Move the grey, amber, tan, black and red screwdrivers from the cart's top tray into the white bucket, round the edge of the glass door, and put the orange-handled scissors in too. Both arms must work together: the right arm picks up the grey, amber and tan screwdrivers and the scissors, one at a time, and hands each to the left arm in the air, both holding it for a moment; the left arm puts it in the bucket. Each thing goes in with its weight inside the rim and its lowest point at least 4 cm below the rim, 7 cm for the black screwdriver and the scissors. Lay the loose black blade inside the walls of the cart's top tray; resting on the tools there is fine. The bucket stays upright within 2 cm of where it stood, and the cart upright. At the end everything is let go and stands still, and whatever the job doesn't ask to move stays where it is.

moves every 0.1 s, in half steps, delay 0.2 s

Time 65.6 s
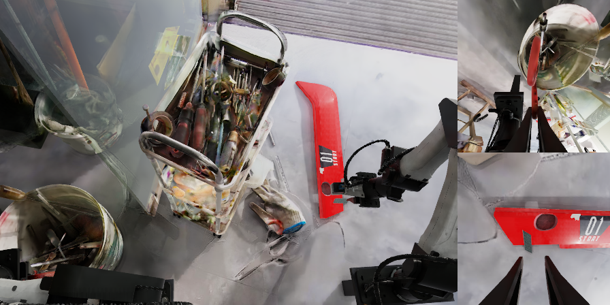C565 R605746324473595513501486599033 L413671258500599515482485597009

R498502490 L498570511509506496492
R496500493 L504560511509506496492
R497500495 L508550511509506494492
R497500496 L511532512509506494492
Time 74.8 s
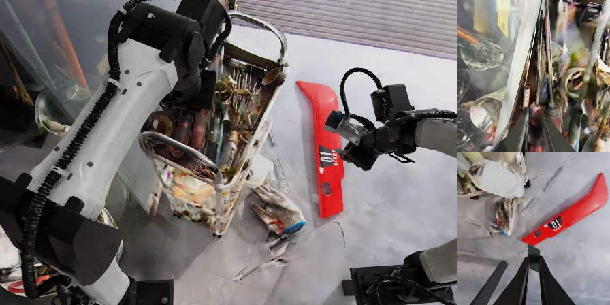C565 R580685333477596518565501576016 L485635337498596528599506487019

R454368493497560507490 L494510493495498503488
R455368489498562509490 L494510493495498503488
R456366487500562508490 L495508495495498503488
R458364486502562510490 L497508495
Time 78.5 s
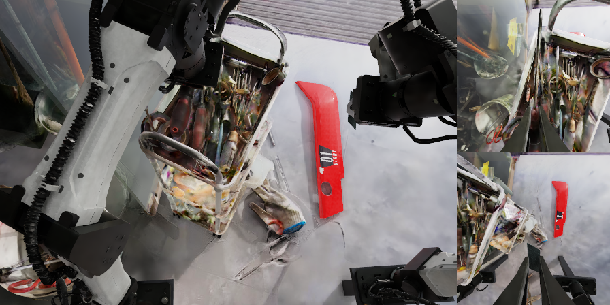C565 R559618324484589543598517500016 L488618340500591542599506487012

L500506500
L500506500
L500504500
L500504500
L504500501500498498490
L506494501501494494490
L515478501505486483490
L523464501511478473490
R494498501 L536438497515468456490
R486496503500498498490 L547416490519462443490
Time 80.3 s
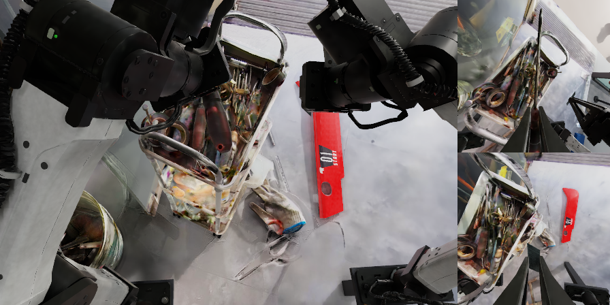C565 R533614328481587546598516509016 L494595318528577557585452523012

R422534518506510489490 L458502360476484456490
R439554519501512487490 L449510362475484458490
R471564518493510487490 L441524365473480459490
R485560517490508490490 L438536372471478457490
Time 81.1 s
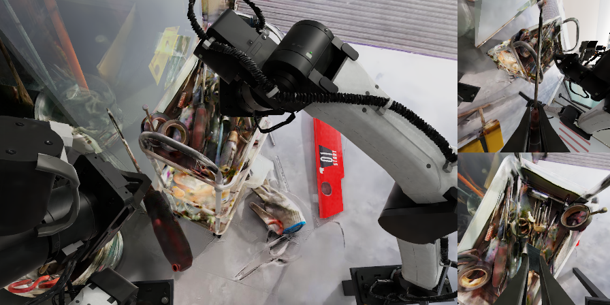C565 R510627332489588546599509508016 L475602278542573554554432550012

R506528509487504499490 L490624490450466476490
R506524509489504498490 L489620508453472479490
R508516507492504500490 L475606526457476480490
R509510506494504499490 L465598536459484482490
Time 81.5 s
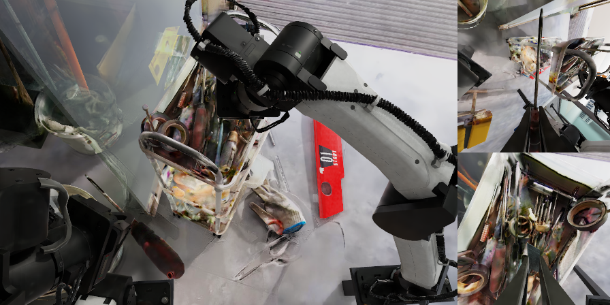C565 R509631333489590543599509508016 L467625276532584544528447580012

R509508506494504499490 L445586548463490477490
R509508506494504499490 L435580550466498474490
R509506506 L420570547475502470490
R509504502 L415564542481508469490
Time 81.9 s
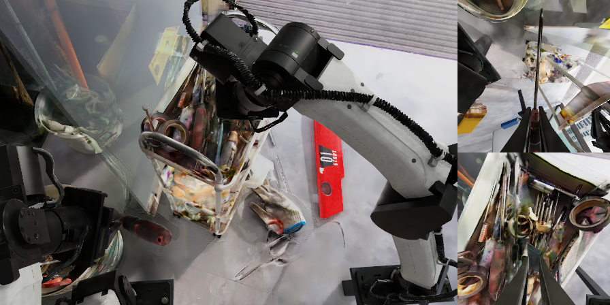C565 R510631333488590542599509507016 L455642282531591526509470595012

R506500499 L409560531489508468490
R503500495 L409560523491508465490
L405556514495506466490
L402554510497504466490
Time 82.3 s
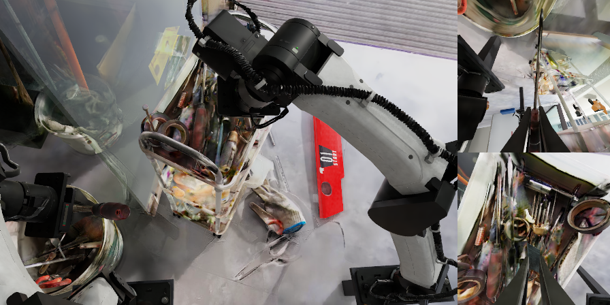C565 R510632334489591540599509506016 L437655288544589514503484599012

L409564503500504469490
L423578494500504471490
L455594489499504476490
L474604491497504478490
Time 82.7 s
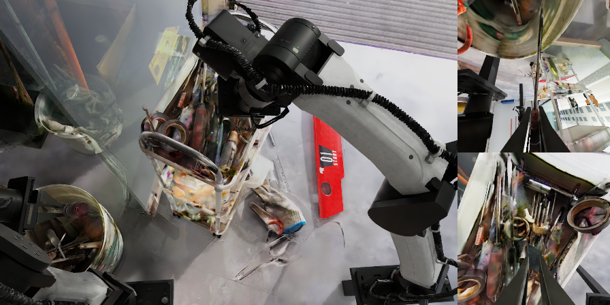C565 R510632334489591540599510506016 L420669289556582512499487599012

L492610493496502482490
L511618492494500483490
L520614488494500481490
L518606490494498483490
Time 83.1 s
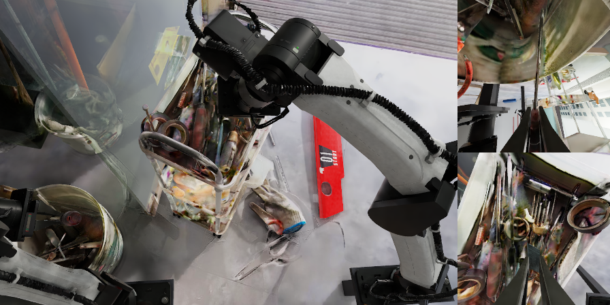C565 R510632334489591540599510506016 L415688289559580510501487599012

L516586490495498485490
L520568490495498485490
R500496500 L524552487495498485490
R500496500 L528546486494498483490
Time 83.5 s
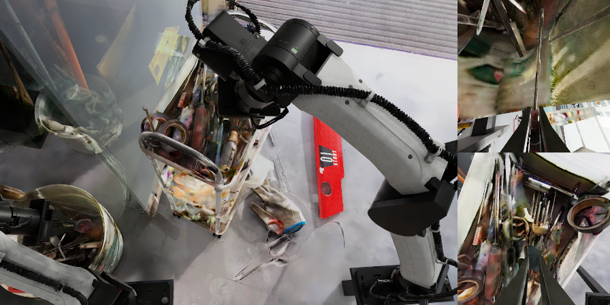C565 R511632333490591540599509506016 L414705289559580509501488599012

R500496500 L531538483494498481490
R500494502 L535530482492496479490
R500496502 L535514482492498479490
R498496502 L535500482492496479490
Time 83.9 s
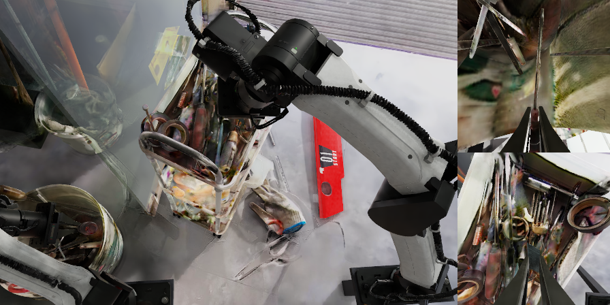C565 R511632333490591540599509506016 L413713290558581510502487599012

R498496500 L537492482492496479490
R498496500 L539490480491496477490
R498496502 L541490479491496477490
R500496502 L543488479491496475490
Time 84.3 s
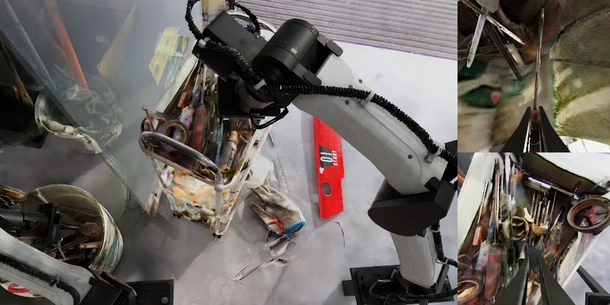C565 R511632333490591540599509506016 L412715290557582510502486599012

R498496502 L541488479491496477490
R498496500 L537486482492498479490
L530482486494498481490
L525482491495498485490
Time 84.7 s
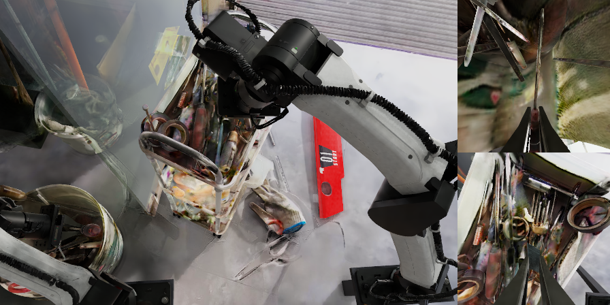C565 R510632333489591540599509506016 L415715289560580509501488599012

L517486494498498488490
L510490500501498494490
L505494503
hold
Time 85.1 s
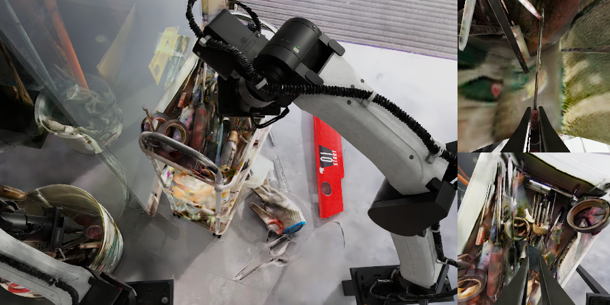C565 R510631334489591540599510506016 L417714287564576507500491600012

hold
hold
hold
R500502500500500500514 L498500500500502500528
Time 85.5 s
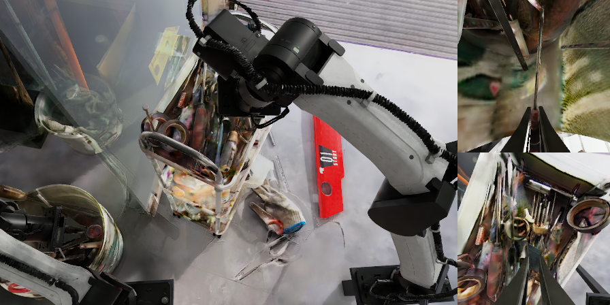C565 R510632333489591540599510506016 L418713288565576508499490600012

R500502500500500500512 L498500500500500500528
R500502500500500500510 L498500500500500502522
L492504502
L492504502
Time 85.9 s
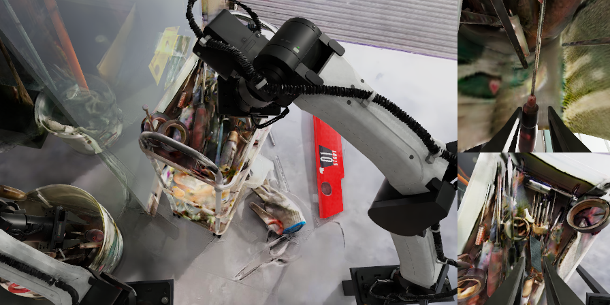C565 R510632333489591540599510506027 L419713287566575508499490600039

L492504502
L492504502
L494504501
L492496502
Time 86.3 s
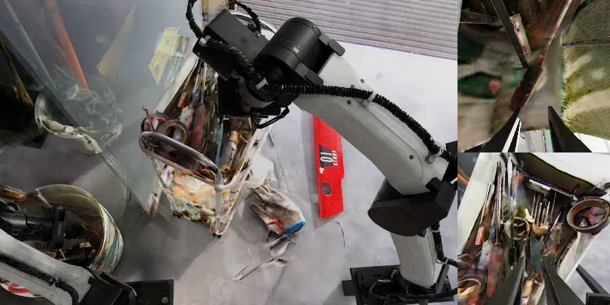C565 R511632333489591540599509506027 L419713287566575508499490600039

L492486502
R502486500504500501500 L494458501
R504478499509500502500 L494430501
R509454496515502503500 L494388501
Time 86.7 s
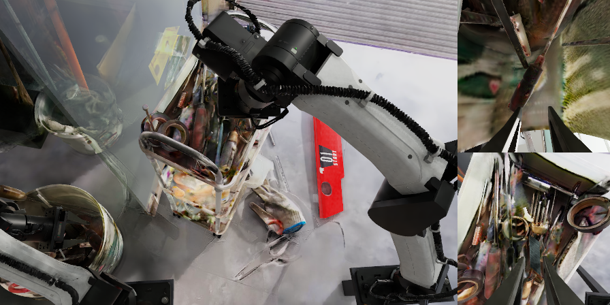C565 R511632333490591539599509506027 L418712287566575508499490600039

R515430495523502503500 L498362498
R541410483524504505500 L509346496498502498500
R567396470522504508500 L516340497498504500500
R603410456512504508500 L533340499501508506500
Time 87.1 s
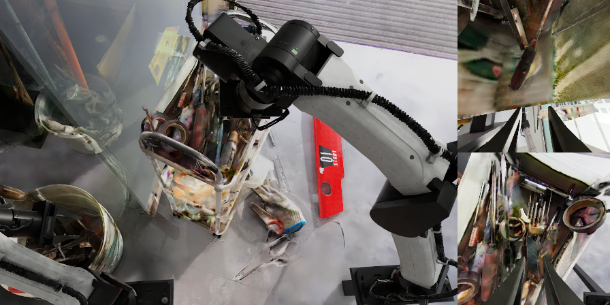C565 R512630333492590543600507505027 L417696288563577510499488599039

R623432452504504507500 L547342502504510511500
R627458453498504509500 L572352503508514519500
R622474460496504511500 L589364504512518526500
R611486456497500513500 L604376499516518529500
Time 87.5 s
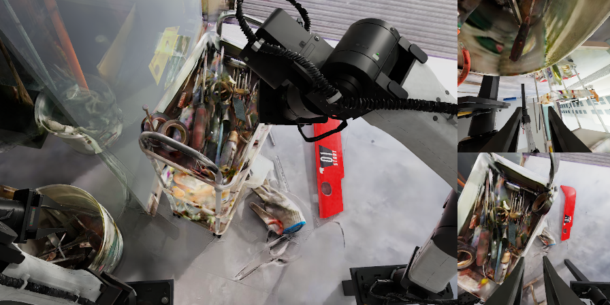C565 R532619323492589545600507503027 L421674289557581511505484599039

R602490452497496515500 L612388491518516529500
R583492456499494516500 L613396482522516528500
R568492463501494516500 L610400481526516527500
R538494476503492514500 L607402475530518526500
